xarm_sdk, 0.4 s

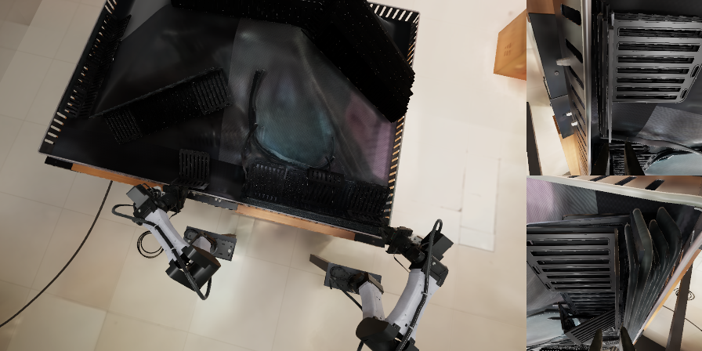R 233 -326 163, 48 38 -79, -86 4 -50, 12. L 192 442 134, 59 -18 -78, 80 14 58, 11. Camera 116 105 1134, 20 5 -98, 24 -97 0
right.set_servo_cartesian([232.7, -326.3, 163.5, -147.5, 20.3, -80.0])
right.set_gripper_position(112)
left.set_servo_cartesian([192.3, 442.3, 134.4, 143.5, 13.3, 90.2])
left.set_gripper_position(100)

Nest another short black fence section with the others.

right.set_servo_cartesian([232.6, -326.6, 163.4, -147.6, 20.4, -80.1])
right.set_gripper_position(109)
left.set_servo_cartesian([194.3, 445.5, 145.3, 141.7, 12.1, 89.0])
left.set_gripper_position(95)
